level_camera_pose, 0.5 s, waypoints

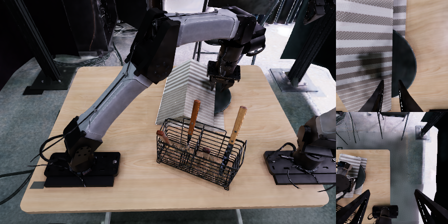R 428 252 565, 0 89 45, 100 -1 2, 95. L 173 485 544, -5 99 12, 98 7 -17, 31. Camera 552, 0 75 67, 100 -1 0
R607563391500589545600499502095 L543621386495599512598507483031

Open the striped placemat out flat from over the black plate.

L543625387493599514598509483030
